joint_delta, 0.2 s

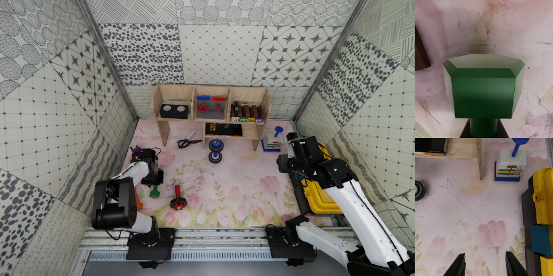R joints 19 54 69 -67 12 15, 238 -255 275, 61 0 -79, 1 -100 1, 42. L joints 5 83 41 -38 0 2, 255 331 28, 16 1 -99, 6 -100 0, 19. Camera -122 72 881, 62 -1 -78, 0 -100 1

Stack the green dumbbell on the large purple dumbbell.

R500500500500500500501 L499456580348499499481
